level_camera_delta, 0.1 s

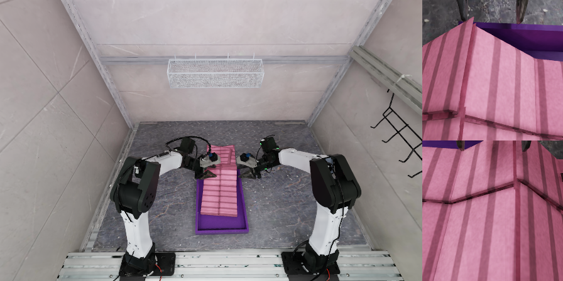R 141 741 414, -82 58 -3, -3 2 100, 47. L 13 728 411, 81 58 2, 4 -2 -100, 50. Camera 801, 0 77 64, 100 0 0

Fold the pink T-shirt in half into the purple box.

R505495495500500502501 L490497508499500508501
